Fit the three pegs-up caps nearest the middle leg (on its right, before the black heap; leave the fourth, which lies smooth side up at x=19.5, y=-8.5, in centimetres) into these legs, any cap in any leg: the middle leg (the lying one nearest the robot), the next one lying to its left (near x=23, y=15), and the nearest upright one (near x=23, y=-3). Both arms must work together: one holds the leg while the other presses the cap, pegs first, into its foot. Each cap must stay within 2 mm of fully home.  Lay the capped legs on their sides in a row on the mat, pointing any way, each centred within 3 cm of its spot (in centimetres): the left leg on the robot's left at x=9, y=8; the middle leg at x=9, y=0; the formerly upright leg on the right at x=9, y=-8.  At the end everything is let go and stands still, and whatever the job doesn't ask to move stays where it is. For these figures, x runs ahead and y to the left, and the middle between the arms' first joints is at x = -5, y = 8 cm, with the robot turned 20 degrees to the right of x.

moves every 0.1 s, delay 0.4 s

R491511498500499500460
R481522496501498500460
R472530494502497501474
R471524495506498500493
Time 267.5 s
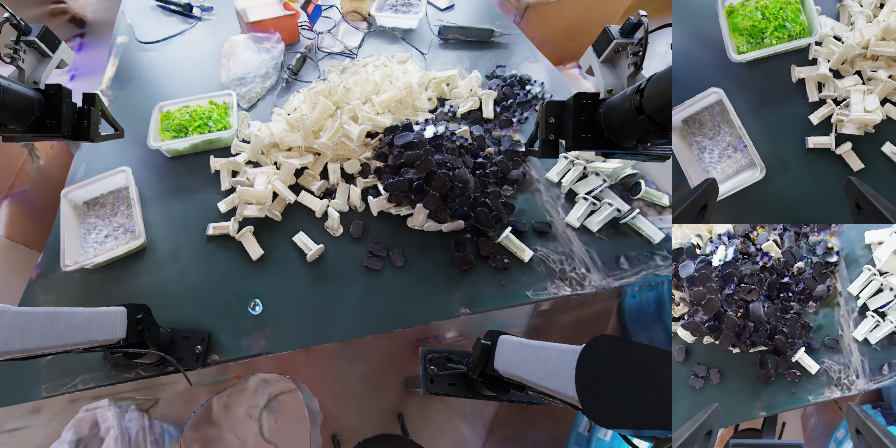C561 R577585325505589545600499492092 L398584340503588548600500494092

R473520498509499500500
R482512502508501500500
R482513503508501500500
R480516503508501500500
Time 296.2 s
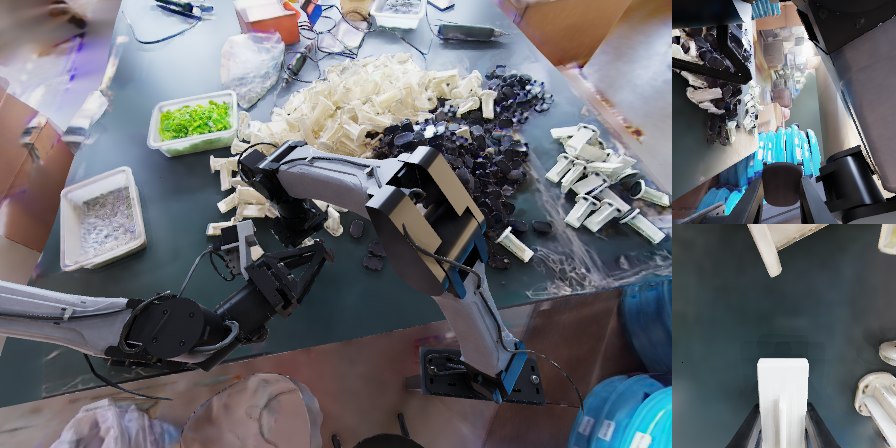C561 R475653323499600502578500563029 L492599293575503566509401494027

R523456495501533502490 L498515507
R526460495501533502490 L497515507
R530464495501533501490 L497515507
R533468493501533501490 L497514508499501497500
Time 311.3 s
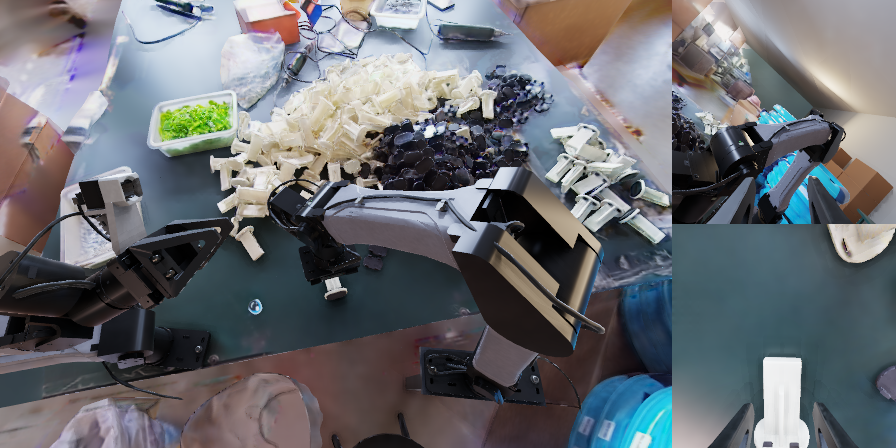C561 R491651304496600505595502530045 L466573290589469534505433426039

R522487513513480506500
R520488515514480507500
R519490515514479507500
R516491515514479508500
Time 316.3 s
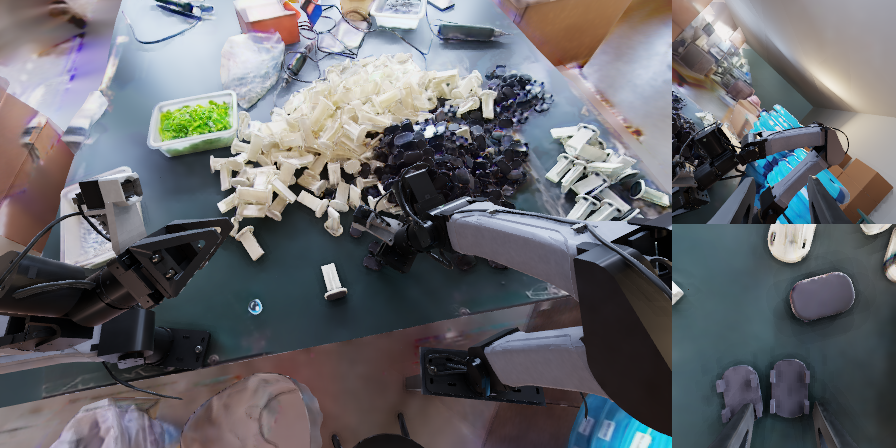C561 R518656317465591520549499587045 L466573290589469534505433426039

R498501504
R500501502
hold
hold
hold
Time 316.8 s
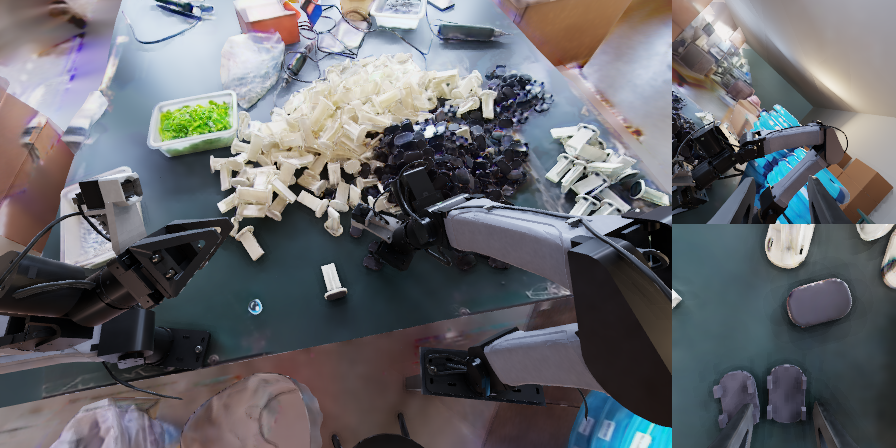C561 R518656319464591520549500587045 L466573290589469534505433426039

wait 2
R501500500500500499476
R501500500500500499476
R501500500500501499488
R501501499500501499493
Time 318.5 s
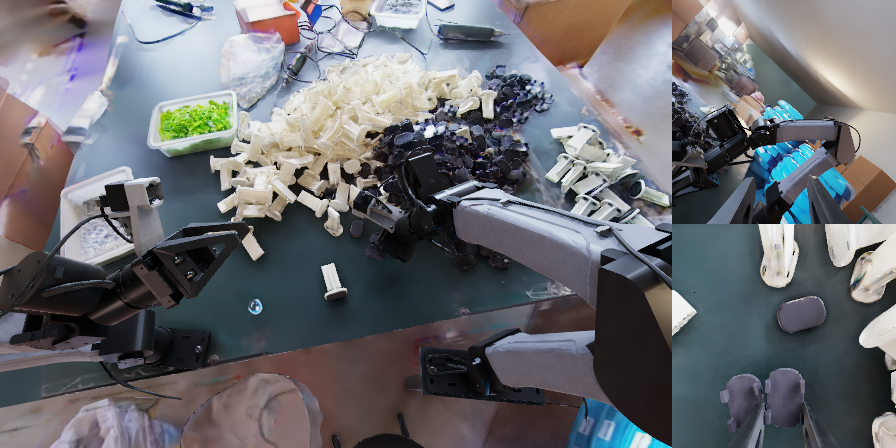C561 R518648321462590522550500586029 L470578291590473535508432427039

R484455479494495524504 L508504500502502496500
R487462481494496521500 L507503500502502496500
R485457481495495523500 L508504500502502496500
R482454478494495526500 L507502500502502495500
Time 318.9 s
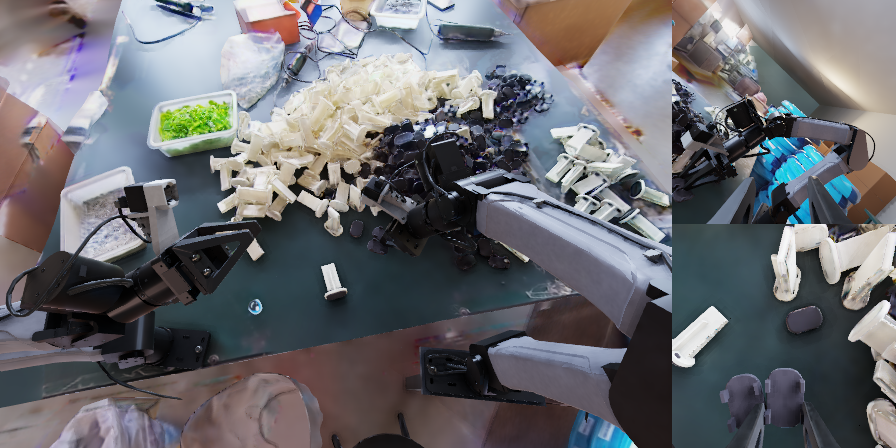C561 R518639319451585519551510585029 L472581293589473536509432427039

R485460480495495522500 L505499499502502495500
R483455479495496524500 L506501500502502496500
R482451478494496526490 L507500500502502495500
R485458480495497523490 L506499500502502495500
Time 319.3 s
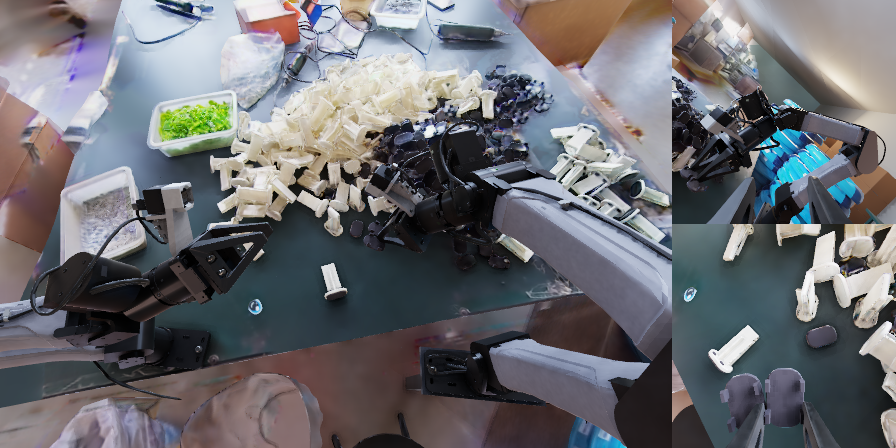C561 R515630316437576515547523585029 L475584294589473536509432428039

R484453480494497525504 L508502500502503496500
R482450478493497527500 L507500501503502494500
R485457480493497523500 L504496500503502493500
R483454480493500524500 L505495499503503494500
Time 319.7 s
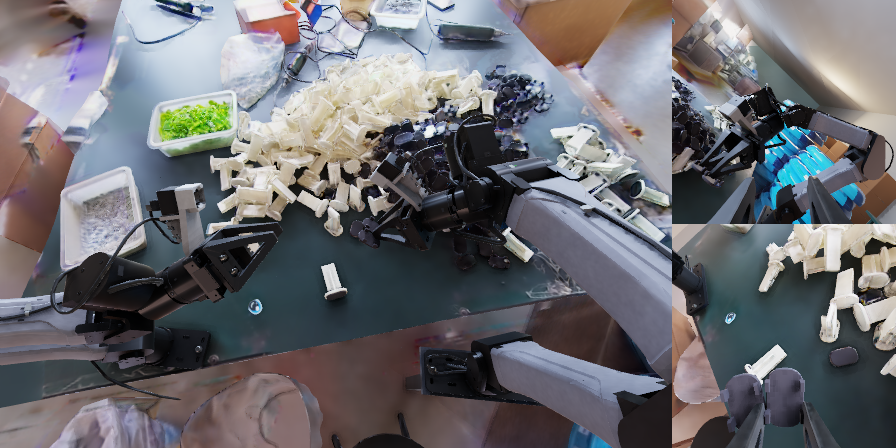C561 R512620313424563512540533585029 L478587295589473537509431428039

R481451480492502526500 L505495499503503494500
R484459483494502523500 L504492499503502494500
R482462482495500523500 L505493499502502495500
R481466484495499523500 L504488498502502494500
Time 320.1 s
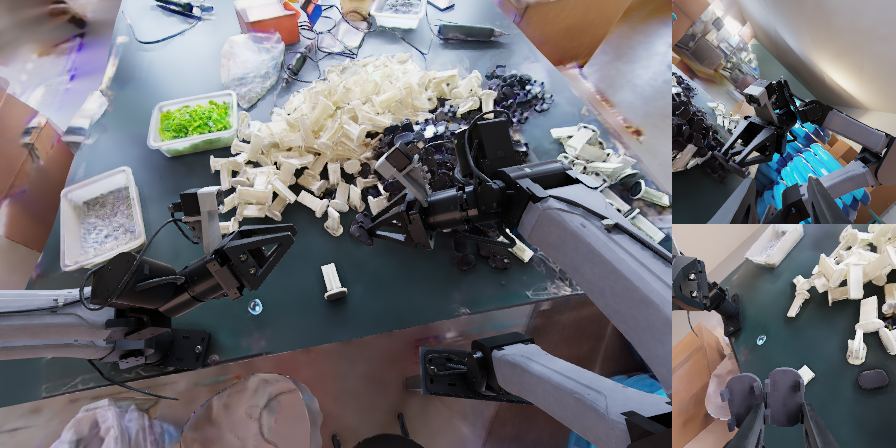C561 R508610309413549509533544583029 L482590296589474537510431428039

R481467483496498522500 L505488499502502495500
R486469487499497518490 L504488499502502495500
R487471489501496517490 L505486499502502495500
R488476489501495516504 L506485500502502495500
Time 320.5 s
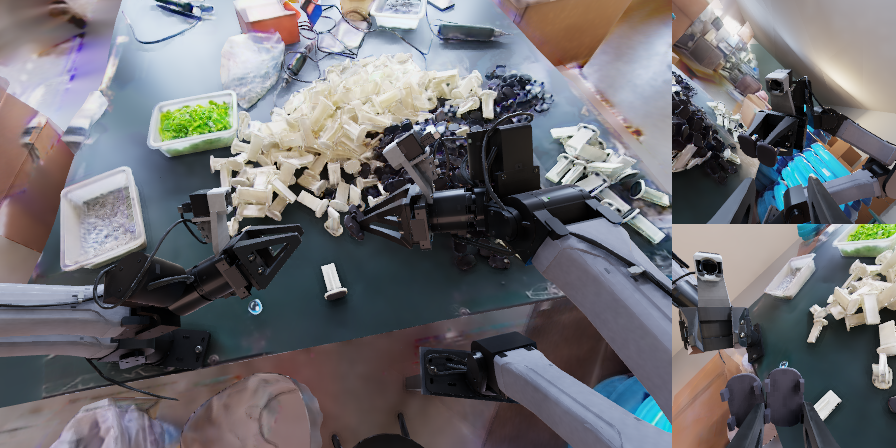C561 R504600306406533512529553579029 L484592297589473536509432428039

R488480486501495515500 L506485500502502495500
R490479487503495513500 L506485500502502495500
R494480488504496510500 L504486499503502496500
R495483489504495510500 L505486500503502496500
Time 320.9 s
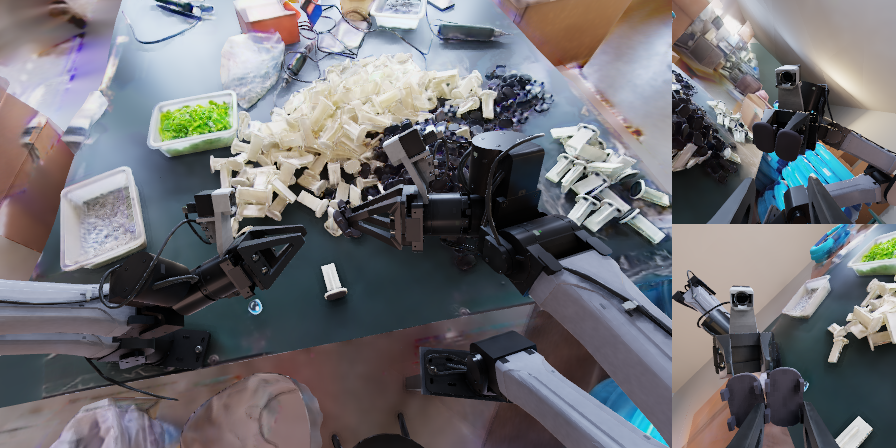C561 R499594304403518513521560577029 L485593297589474536509431428039

R494487488503494510500 L506486500502502496500
R494491487503494509500 L507486500502502496500
R493492488502493507500 L505487499502502496500
R493493489501493506500 L504489499502502496500
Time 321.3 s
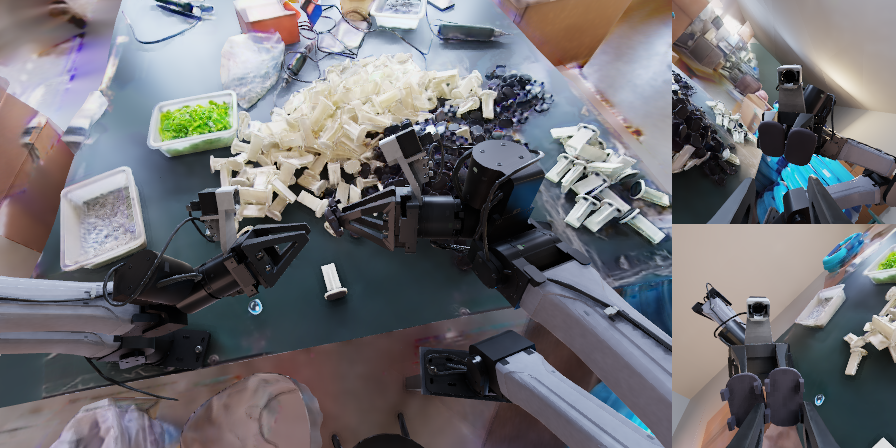C561 R497590303401509511514563576029 L486592298589474536509431428039

R495496490501494504500 L503490499502502496500
R497498490501495503500 L503489498502502496500
R499499490502496502500 L502488498502502496500
R499501490502496502500 L501488498502502496500
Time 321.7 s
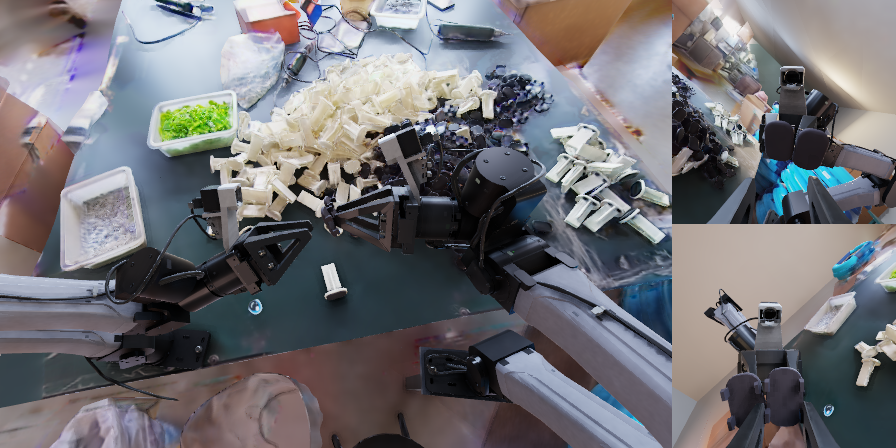C561 R495588302400502508508564577029 L487591298589473536509431428039

R499502490501496501500 L500493499502501498500
R499502491501496501500 L500497499
R500500492501497501500
R500499495
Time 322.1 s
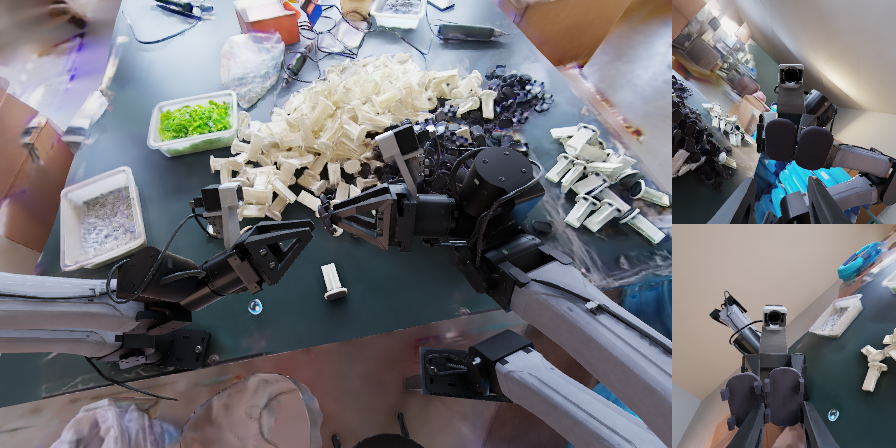C561 R494587302400500507505564577029 L488590298589472535507432427039

R500499496
R500498498
R501498499
hold
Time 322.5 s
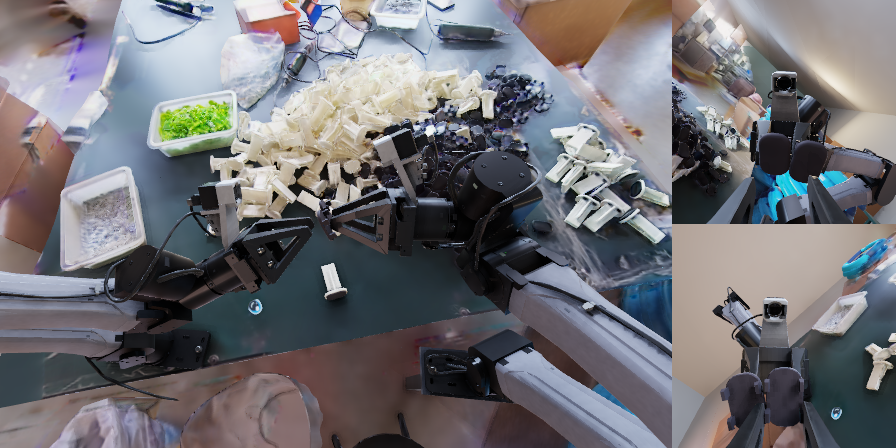C561 R494587300400500505503564577029 L488588298589470534505432427039

hold
hold
hold
hold
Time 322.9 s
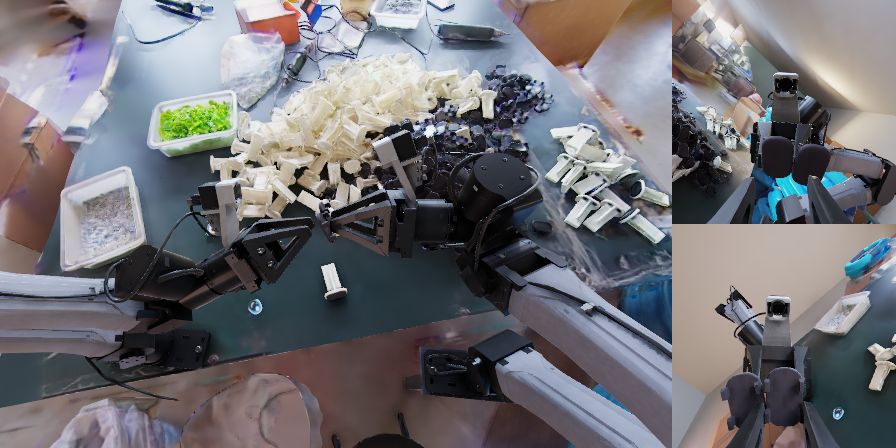C561 R493587299400499503502563577029 L488588298589470534505432427039

R495501499497498499500
R491501498495496499500
R490501498495496499500
R490501499495496499500
R491499500497497499500
R490498501498497499500
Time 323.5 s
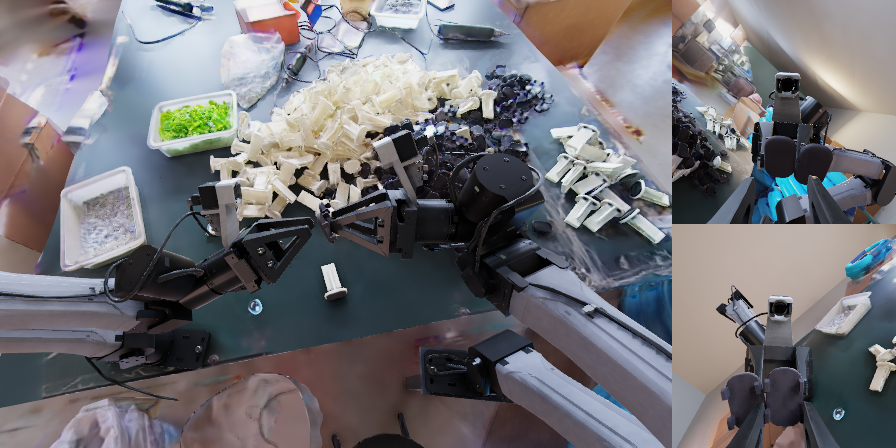C561 R493587299400499502501563578029 L488588298589470534505432427039

R489498501498496499500
R489497502498496499500
R491496502
R492497502 L501502501
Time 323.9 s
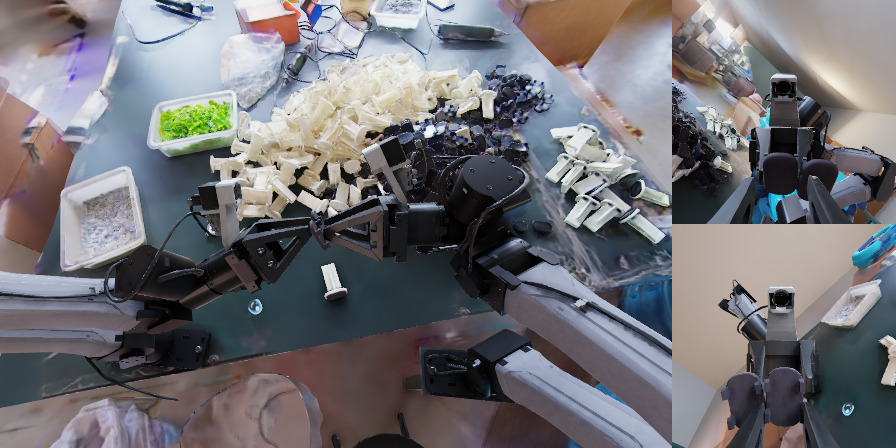C561 R491589297400500498499567575029 L488588298589470534505433426039

R493498502 L502503501
R493499502 L502503500
R494499502 L502503500
R493499502 L502503500
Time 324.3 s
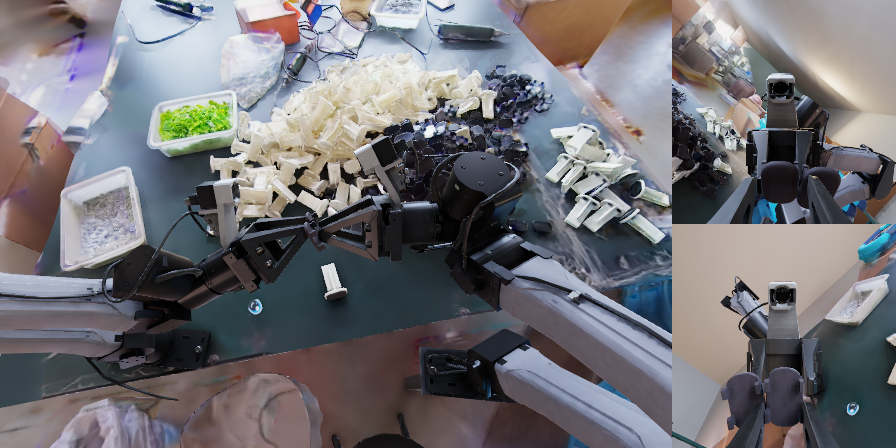C561 R489589296400500495497567574029 L488588298589469534505433426039

R493499502 L502503501
R493499502 L502503501
R494499502 L502504500
R496498504499500499500 L502504500
R498496505500501500500 L502503500
R499496505 L502504501
R499496505 L502504501
R499496505 L502503500
R498496505 L502503500
R498496504 L502503500
R498496505 L502503501
R499497505 L502504500
R499498504 L502504500
R499500502 L501504500
R500500501 L500503500
L501503500
hold
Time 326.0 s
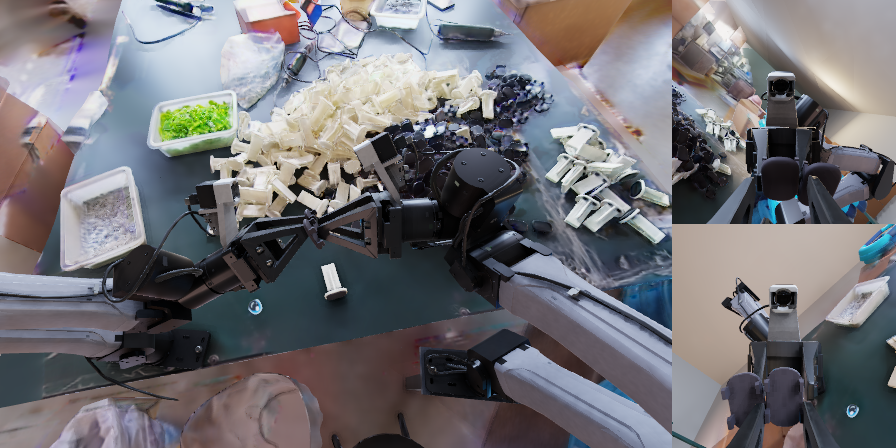C561 R489588297400500495496567574029 L488587298589469534505433426039

R500502500 L499498499
L499498499
L499498499
L499498499
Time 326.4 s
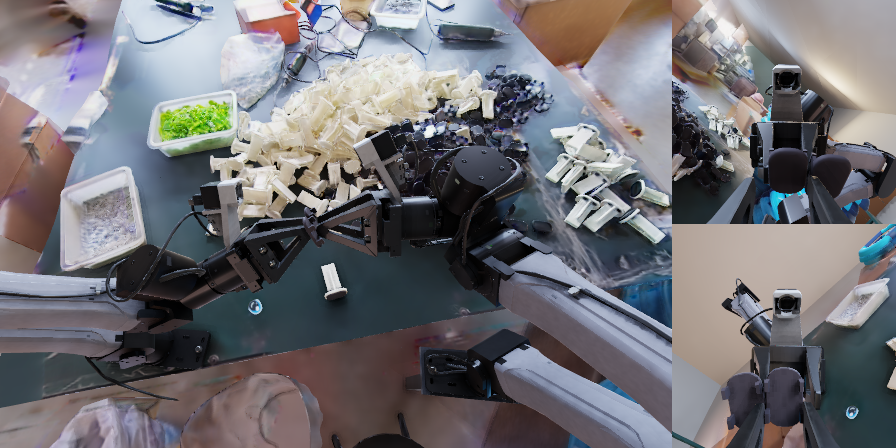C561 R489587297400500495496567574029 L488589298589471535506432427039

L499498499
L499498499
L499498499
L498498500
L498498500
L499498500
L499498499
L499498499
L499498500
L499498500
R500503500498501499500 L499498500
R500506499496501499500 L499498499
R499507498496500499500 L499498500
R497508498496499499500 L499498500
R498508498497499499500
R498508498
R498508498
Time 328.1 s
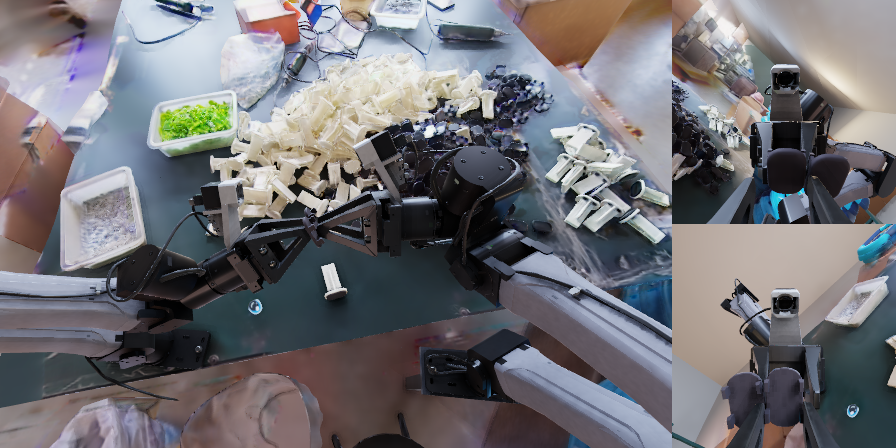C561 R489588298400500495497568573029 L488589298589471534506432427039

R498508498
R498508498
R498508498
R498508498
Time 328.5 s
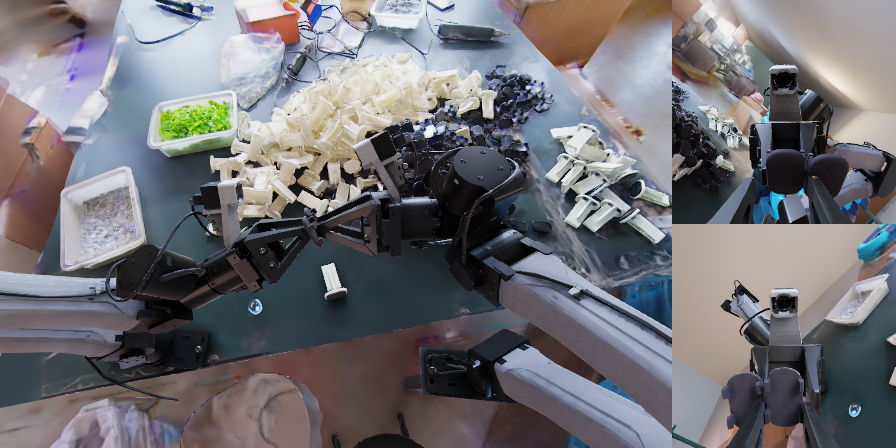C561 R489588297400500495497569572029 L488589298589471534506432427039

R498508498
R501508499499500499500
R503508499500501499500
R504507500500502500500
R506506500
R506506501
R505506500
R504504500
R503502500
R503502500
R503502500
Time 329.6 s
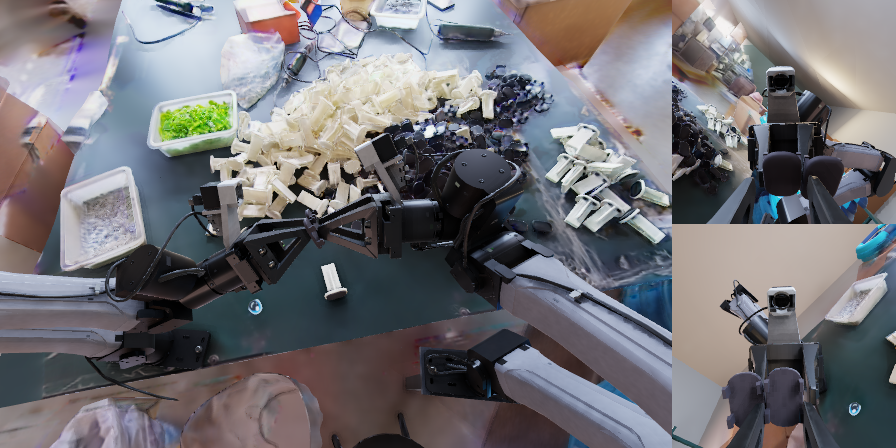C561 R489588297400501496498570572029 L488589298589470534505433426039

R503501500 L500502501
R502498499 L500502501
R501496499503501501500 L500502501
R501496499503500501500 L500502501
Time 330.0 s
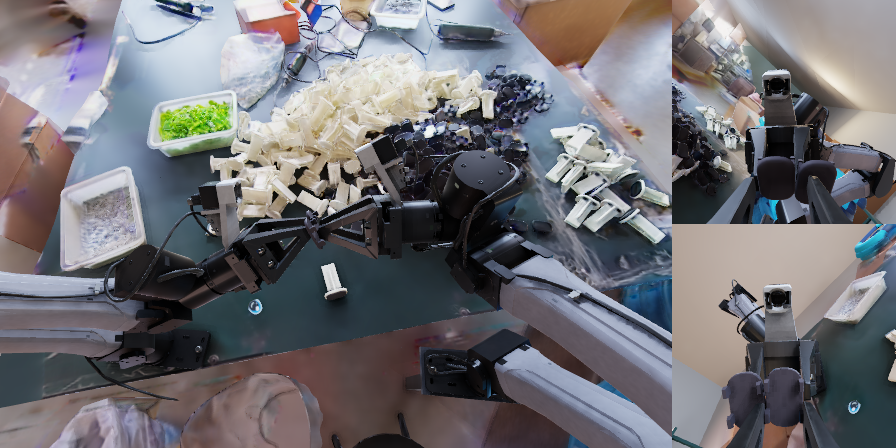C561 R490589297400501497498570571029 L488588298589470534505433426039

R500498500 L500502501
L500502501
L500502501
L500502501
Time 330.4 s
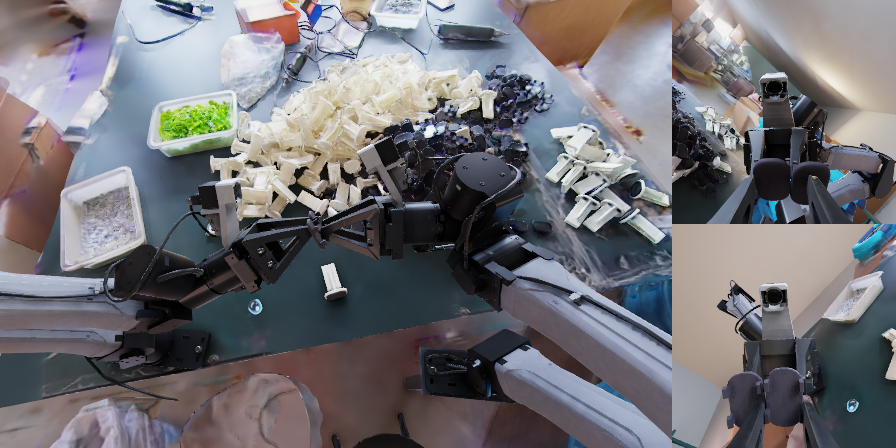C561 R490590297400501497499570571029 L488588298589469534505433426039

L500502500
L501502500
L501502500
L500502500
L500502501
L500502500
L501502500
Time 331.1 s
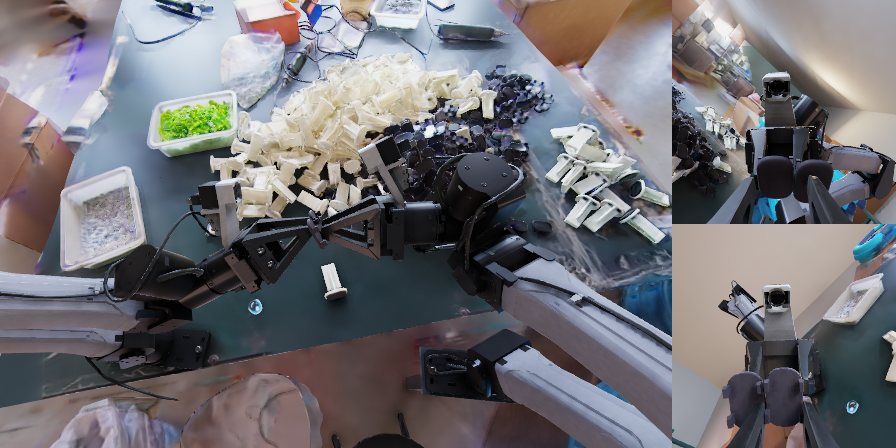C561 R490589297400501497499569572029 L488588298589469534505433426039

L501502500
L500502501
L500502501
L500502500
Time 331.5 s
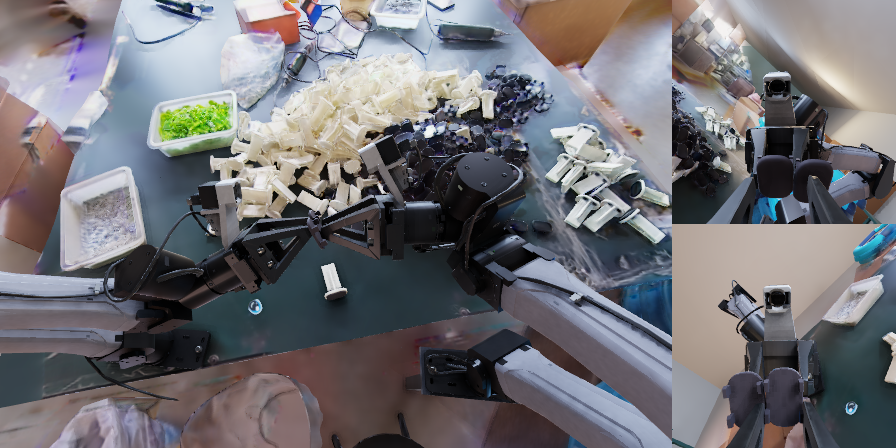C561 R490589297400500497498569573029 L488588298589469534505433426039

R498498499
R496495497500498500500
R495496497
R493496496499497500500 L500502500
R494495497
R495494498
R496493497
R496493497
R496493497
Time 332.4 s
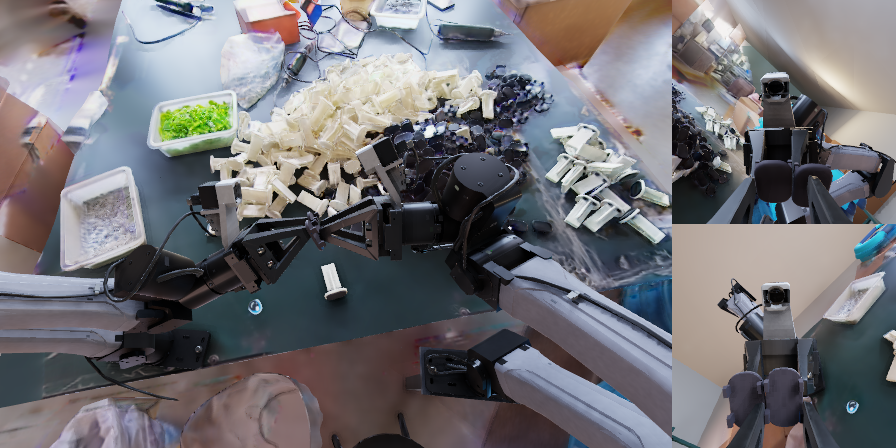C561 R490590297400501497498569572029 L488588298589469534505433426039

R496493497
R496493497
R497494498 L501502500
R497496498 L502503500
R497496498 L502503500
R500494499500500500500 L502503501
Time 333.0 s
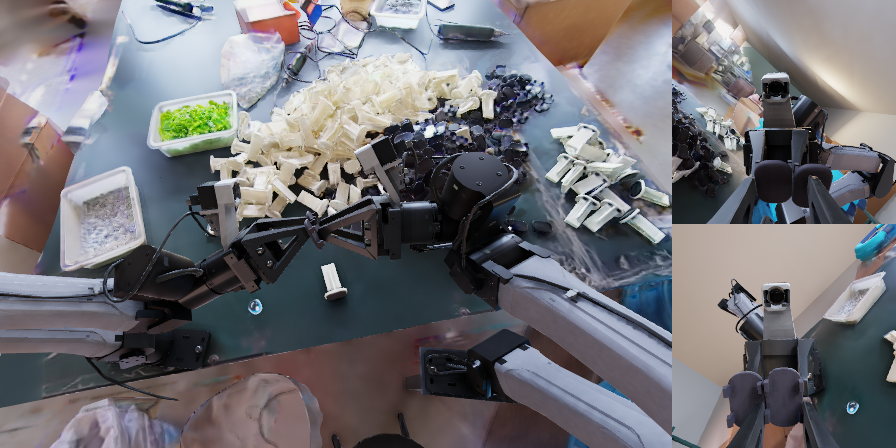C561 R489590297400501496498569572029 L488588298589469534505433426039

R502493499501501501500 L502503501
R504492500 L502504501
R506491500502502501500 L502503500
R506492500502502501500 L502503501
R505492500 L502503501
R504493500 L501503501
R504495501
R504494501
R504494501
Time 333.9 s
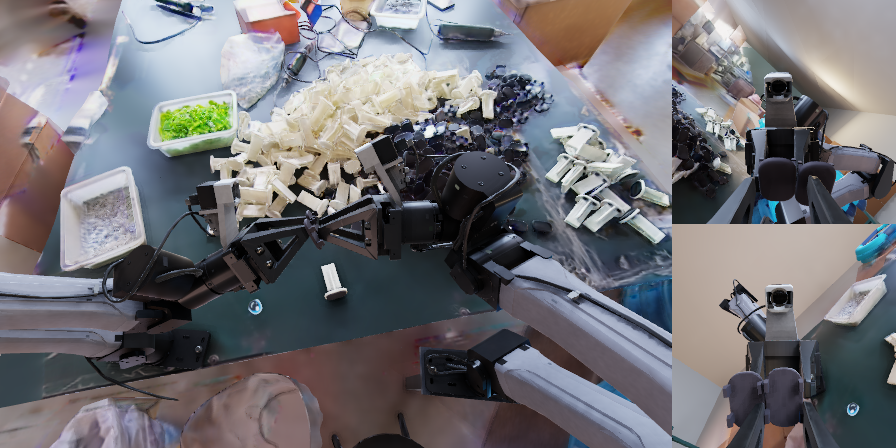C561 R489589297400500496498568573029 L488588298589469534505433426039

R503495500
R502497500
hold
hold
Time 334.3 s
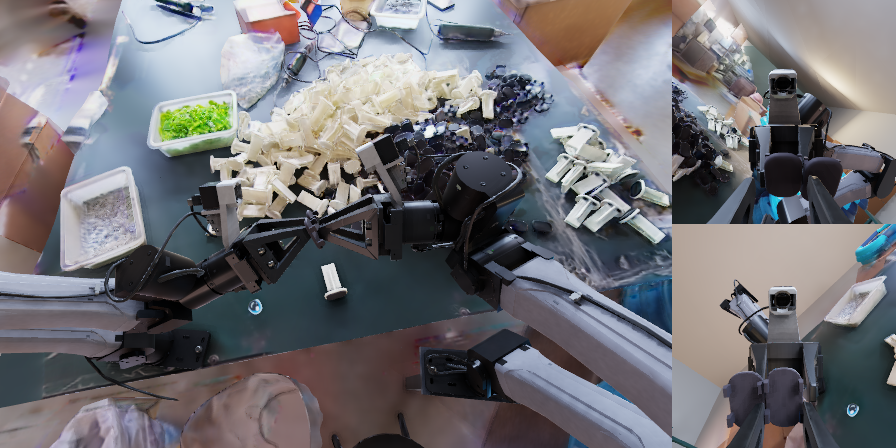C561 R490588297400500497498568573029 L488589298589470534506433426039

hold
hold
hold
R510503505
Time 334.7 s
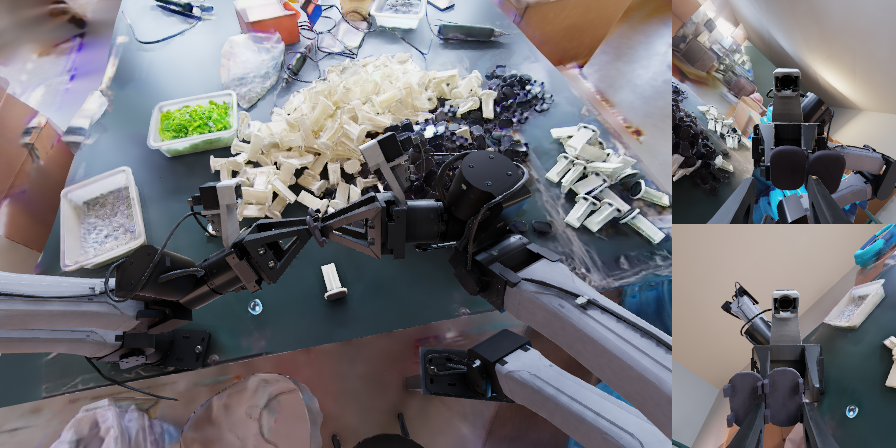C561 R490587297400500498498567574029 L488589298589470534506433426039

R521506510
R526517512501499497500
R525528509502496494500
R521537505501494492500
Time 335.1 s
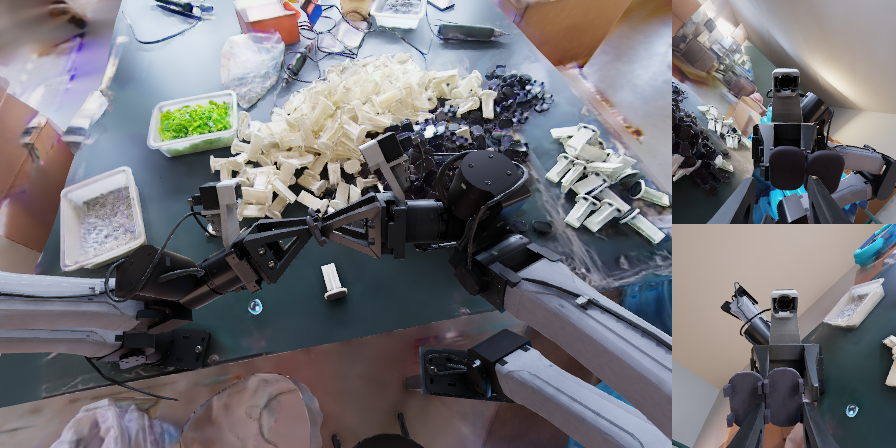C561 R491587298400500498499568573029 L488589298589470534506433426039

R519543505501494489500
R518547504502494487500
R517549501501493486500
R517553496501494485500
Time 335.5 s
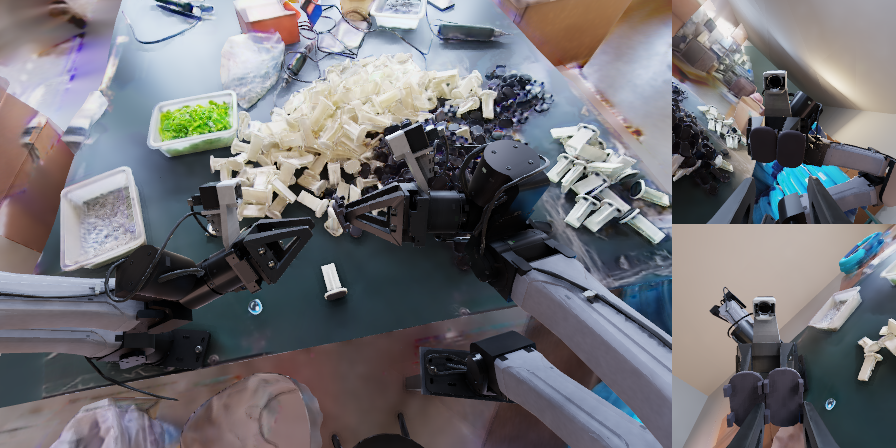C561 R499590305400503504505566575029 L488589298589470534506433426039

R516554493500494485500
R515552493501496485500
R514550497502496483500
R514550500503497482500
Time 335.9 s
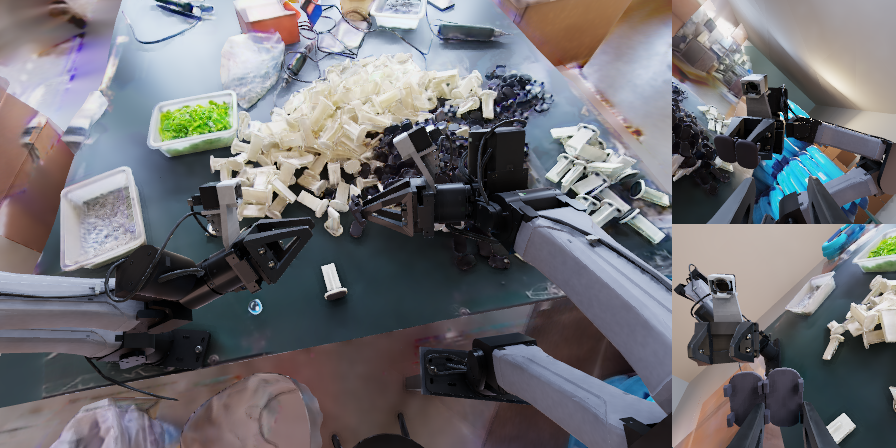C561 R505602312402517505514560578029 L488589298589470534506433426039

R512542501502498484500
R512543502502499483500
R512546502502499481500
R512549503502500478500
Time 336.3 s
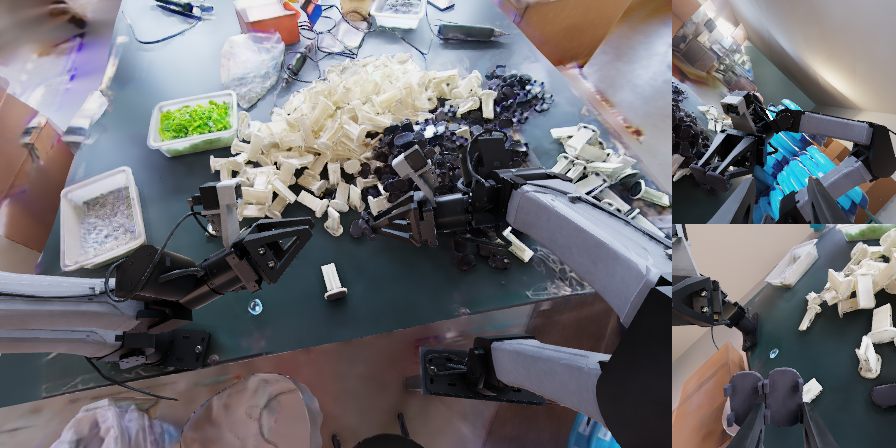C561 R510616313406533504522554581029 L488589298589470534506433426039

R511551503503500476500
R510550501504500476500
R508549499503500475500
R508546499505501476500
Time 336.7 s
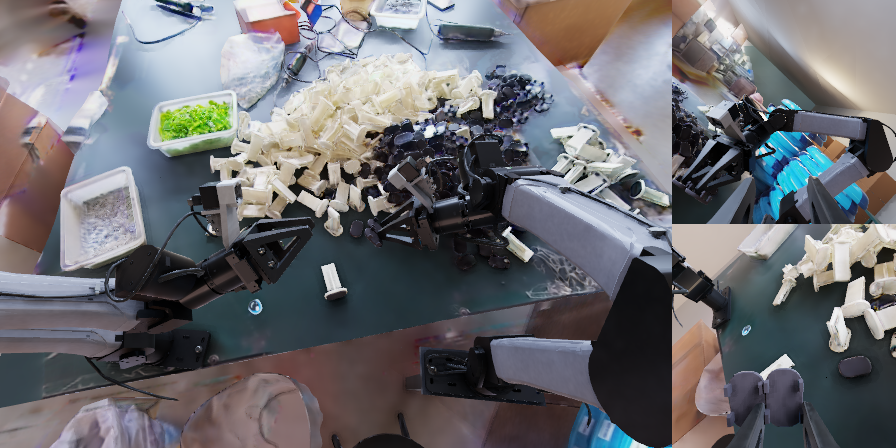C561 R515627316414550507532544584029 L488589298589470534506433426039

R508542500507502477500
R508538500508503477500
R507532501509504477500
R505521502507504484500
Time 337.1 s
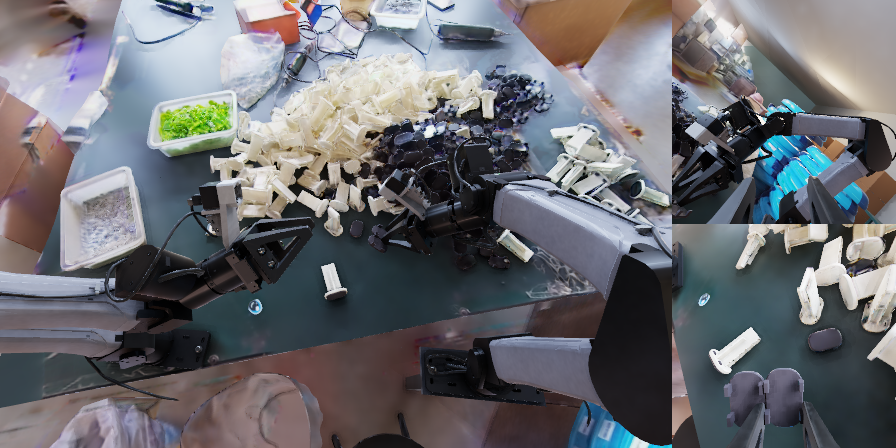C561 R518637318428568511540528587029 L488589298589470534506433426039

R506519502505505486500
R507519501504506487500
R504519497502505489500
R504519496500504490500
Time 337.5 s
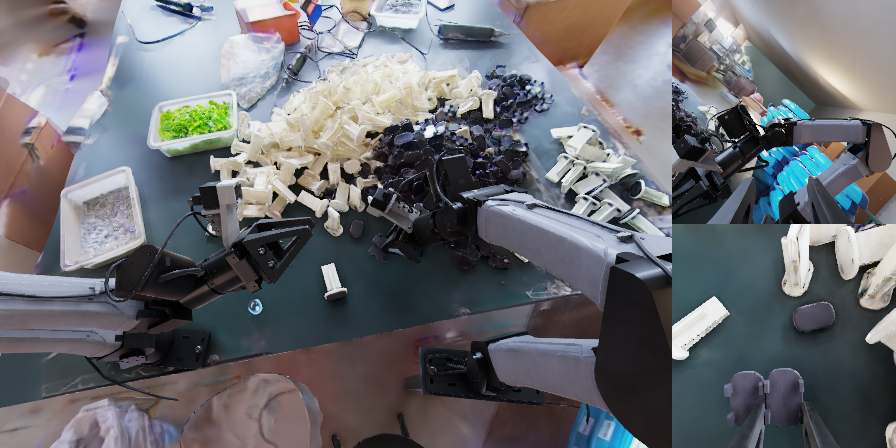C561 R519647318445582517544511589029 L488589298589470534506433426039

R504518497499504491500
R503517496497504492500
R502519495496503493500
R502521495494503494500
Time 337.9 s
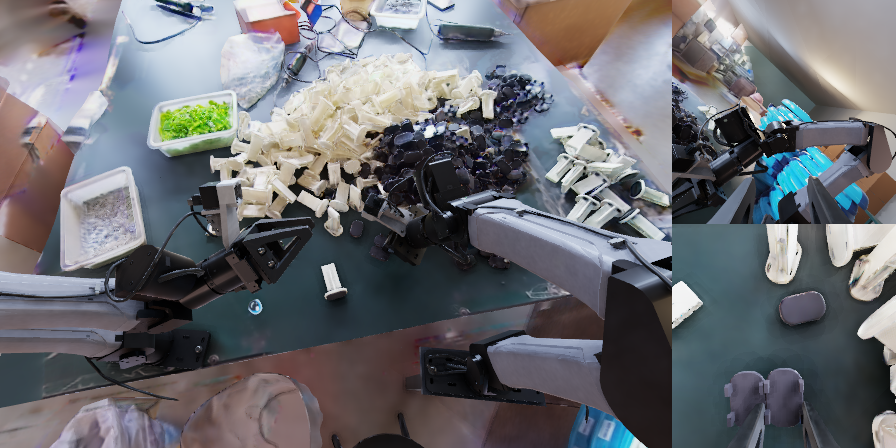C561 R520650320456587523547500588029 L488589298589470534506433426039

R502518496495502496500
R500513497496502498500
R499508498
R498508498
